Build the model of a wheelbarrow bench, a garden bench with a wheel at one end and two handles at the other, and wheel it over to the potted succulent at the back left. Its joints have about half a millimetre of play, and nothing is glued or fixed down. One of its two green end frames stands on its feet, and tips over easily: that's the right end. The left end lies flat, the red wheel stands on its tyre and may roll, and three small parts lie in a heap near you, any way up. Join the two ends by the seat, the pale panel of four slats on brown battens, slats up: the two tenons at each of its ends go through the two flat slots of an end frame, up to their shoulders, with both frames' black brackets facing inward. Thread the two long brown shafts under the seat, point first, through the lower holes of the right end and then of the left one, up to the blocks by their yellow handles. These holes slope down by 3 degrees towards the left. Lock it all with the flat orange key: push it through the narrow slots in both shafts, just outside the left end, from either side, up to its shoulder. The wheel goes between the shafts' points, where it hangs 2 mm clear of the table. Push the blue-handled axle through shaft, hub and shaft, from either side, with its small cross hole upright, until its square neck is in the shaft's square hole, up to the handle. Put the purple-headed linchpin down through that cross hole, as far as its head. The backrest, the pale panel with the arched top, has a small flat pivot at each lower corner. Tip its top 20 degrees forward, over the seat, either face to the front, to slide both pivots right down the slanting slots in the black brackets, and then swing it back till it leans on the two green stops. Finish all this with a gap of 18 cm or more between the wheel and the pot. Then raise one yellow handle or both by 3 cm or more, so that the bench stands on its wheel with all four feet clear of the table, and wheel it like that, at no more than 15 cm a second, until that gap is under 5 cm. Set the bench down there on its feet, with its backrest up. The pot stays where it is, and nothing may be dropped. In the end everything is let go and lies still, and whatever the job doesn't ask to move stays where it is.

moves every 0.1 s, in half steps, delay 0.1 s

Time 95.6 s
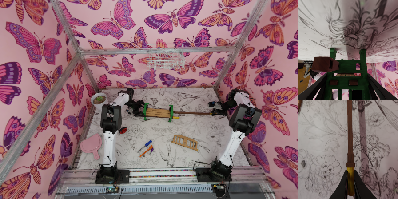C551 R617708380453588504509500600014 L489709387571570493511499599079

R495496494
R492496494
R490498493
R489498494
R489496494
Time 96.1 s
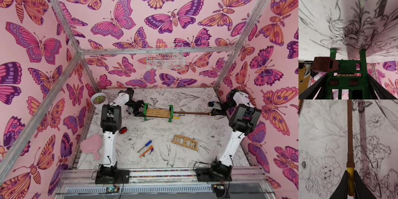C551 R616709379452588502508502600014 L489709387571570493511499599079

R492494497
R494492498
R498490499
R498488499
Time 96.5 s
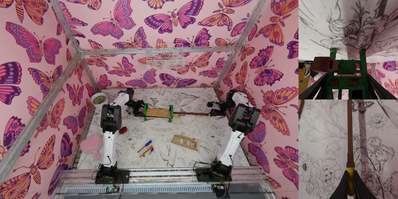C551 R615710379452588501509503600014 L489709387571570493511499599079

R498488499
R500488500
R500486500
R502484501505502496490
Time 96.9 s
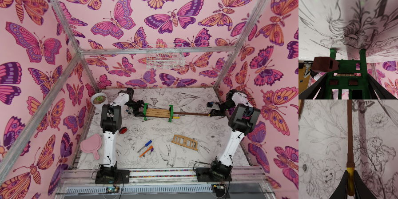C551 R614710379452588501509504599014 L489709387571570493511499599079

R502486501
R502494501
hold
hold
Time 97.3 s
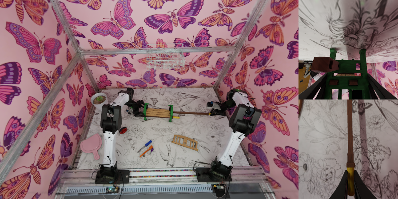C551 R614708379454588504510501599014 L489709387571570493511499599079

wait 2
R498502503
R495502506
R483502512
R474504518503500500490
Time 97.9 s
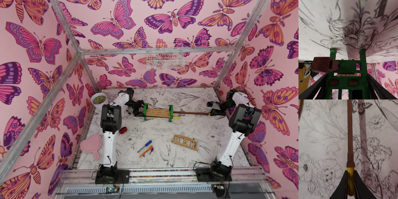C551 R614708379454588503510502599014 L489709387571570493511499599079

R454506521
R442506521
R433502520
R430498520504506498490
